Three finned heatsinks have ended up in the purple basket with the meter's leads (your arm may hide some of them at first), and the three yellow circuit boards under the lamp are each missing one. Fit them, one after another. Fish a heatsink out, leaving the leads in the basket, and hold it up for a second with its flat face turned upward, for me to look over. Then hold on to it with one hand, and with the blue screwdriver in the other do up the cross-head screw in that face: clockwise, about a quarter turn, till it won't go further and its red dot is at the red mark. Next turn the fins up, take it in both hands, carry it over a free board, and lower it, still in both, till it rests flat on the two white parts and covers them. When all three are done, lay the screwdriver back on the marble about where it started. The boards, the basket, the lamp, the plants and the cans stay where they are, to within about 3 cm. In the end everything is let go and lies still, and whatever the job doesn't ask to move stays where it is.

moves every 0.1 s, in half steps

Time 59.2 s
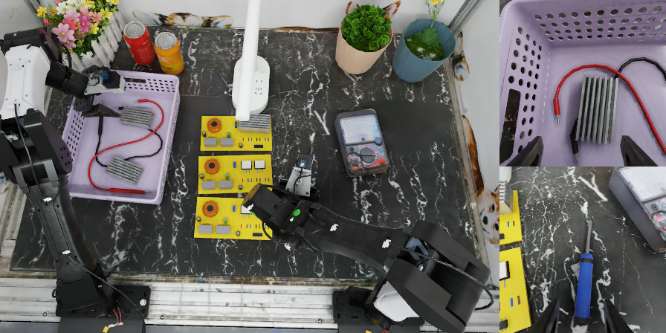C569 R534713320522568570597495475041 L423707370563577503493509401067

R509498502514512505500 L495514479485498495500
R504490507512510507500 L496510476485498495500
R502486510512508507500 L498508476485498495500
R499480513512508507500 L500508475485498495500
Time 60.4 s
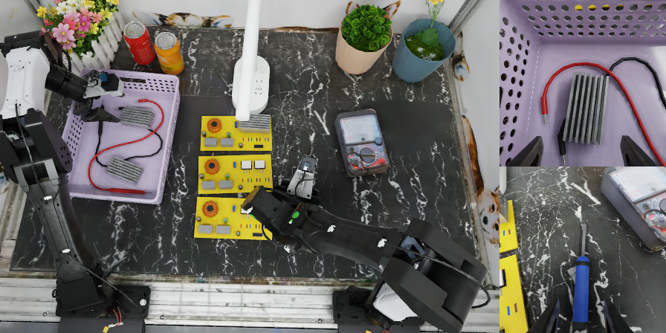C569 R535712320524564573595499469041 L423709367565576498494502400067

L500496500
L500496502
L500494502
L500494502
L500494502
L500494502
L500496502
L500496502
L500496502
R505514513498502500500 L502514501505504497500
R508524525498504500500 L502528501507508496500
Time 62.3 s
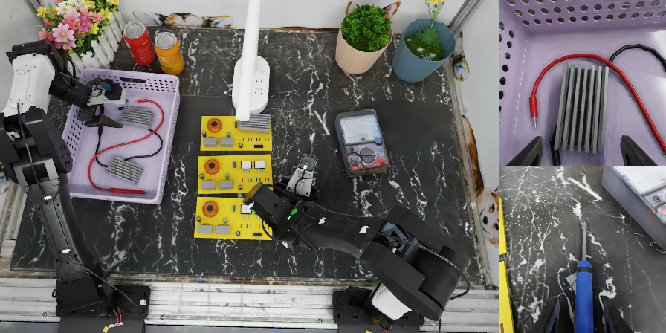C569 R535718324525564573594500467041 L423715367565576497489505401067

R503530503 L508532506
R502530501 L508534506
R504526501495498497495 L506528509
R502520501496498499495 L506524507
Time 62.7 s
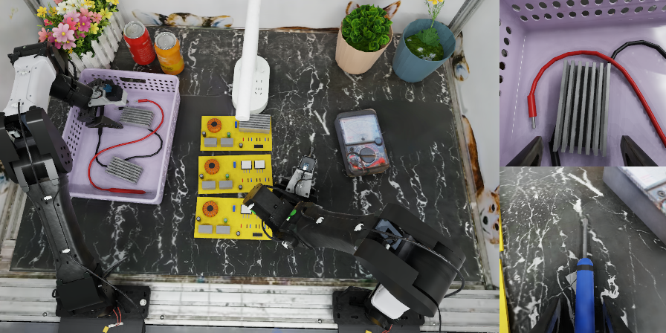C569 R535720324525564573594500467038 L422717367565576498489506401067

R502516501 L507522504
R502516501495500497500 L507522504501500494500
R502514501493500498500 L509522504499500494500
R502514501493500498500 L509522504499500494500
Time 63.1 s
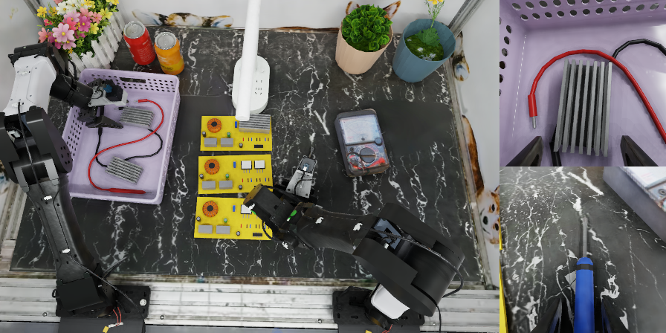C569 R535721324525564573594500467036 L422717367565576498489506401067

R503512503496500499489 L509520502499500494483
R499508502496498499489 L505516503499500494483
R498506500496498499494 L504508501501500496491
R500506498
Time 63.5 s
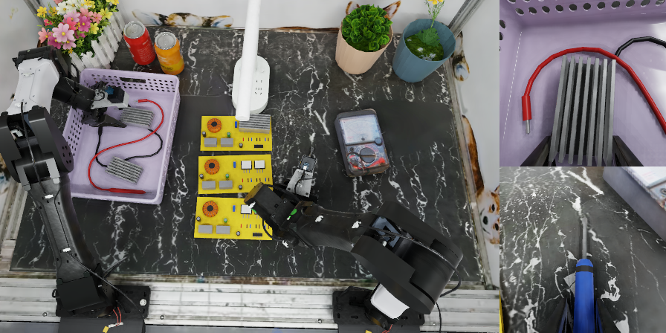C569 R536721324525564573594500467026 L423720367567575497490505401051

R500506498 L502496501
R500506498 L500494502
R499506496498500499490 L498496500500500502492
R499504496498500500490 L498496500500500502492
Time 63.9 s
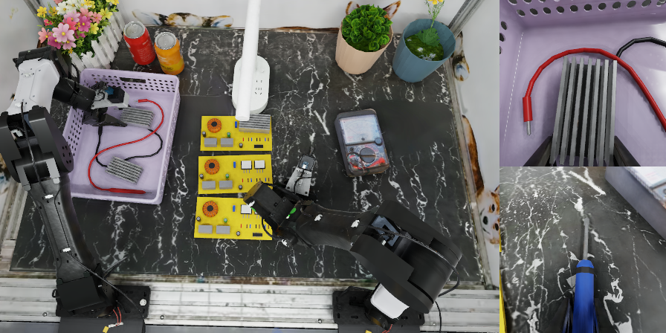C569 R535721325525564573594500467019 L423720368567574498490506401047

R501504496498500500495 L498496500500500502495
R505504495 L498496500
R505504495 L498496500
R505504495 L498496500
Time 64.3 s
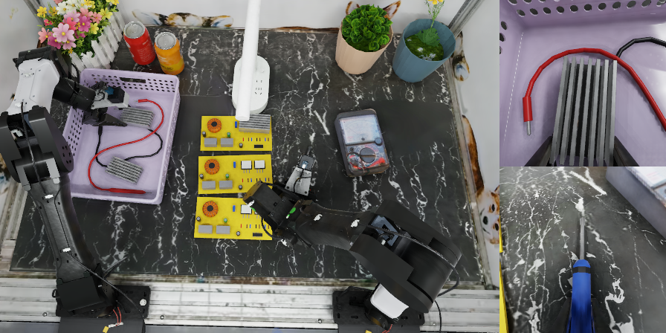C569 R535721325525564573594500467017 L423720368567574498490506401046

R505504495498500499483 L498496500500500502460
R505506495498500499483 L498496500
R505504495498500499485 L498496500
R505504495498500499485 L498496500
R505504495498500499485 L498496500
R505504495 L498496500
R505504495 L498496500
R505504495
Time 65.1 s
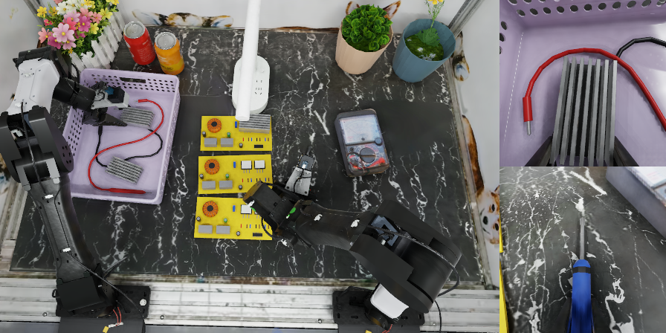C569 R535721325525564573594501467017 L423720368567574498490506401046

R505504495
R505504495
R503504495
R503504495
R503504495
R505504497
R505504497
R505504497
R503504497
R503504497
R503504497
R503504497
R503498497 L500486502504500499490
R501494498500500500490 L499474504506500501490
